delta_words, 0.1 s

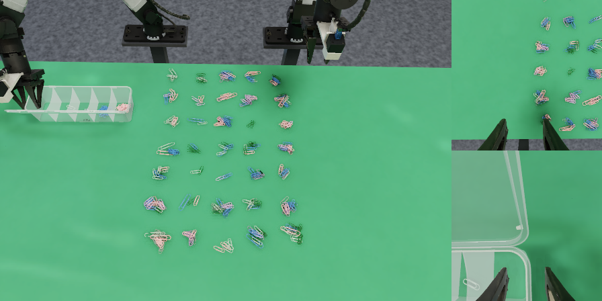R -528 765 550, 7 82 -56, -100 9 1, 39. L 226 605 574, -1 92 -39, -100 -1 1, 38. Camera 816, 1 88 47, 100 -1 0

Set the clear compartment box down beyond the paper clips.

R left 3 up 20 away 11 tipaway 0 open 1 L right 0 tipaway 0 open 1
